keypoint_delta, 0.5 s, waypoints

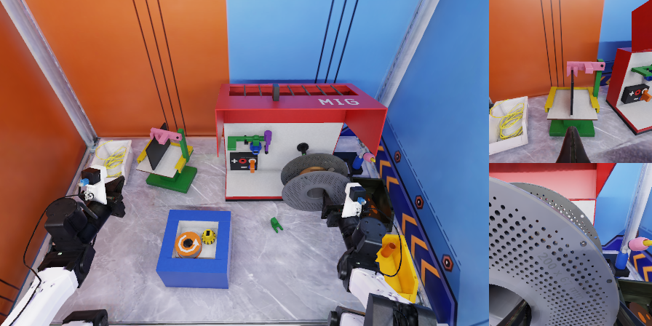R 273 681 468, -8 5 100, 100 1 8, 74. L -329 616 463, 25 8 96, 97 1 -25, 0. Camera 873, 0 76 65, 100 0 0

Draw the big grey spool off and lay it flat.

R500509500512514499484513498 L500500500500500500500500500
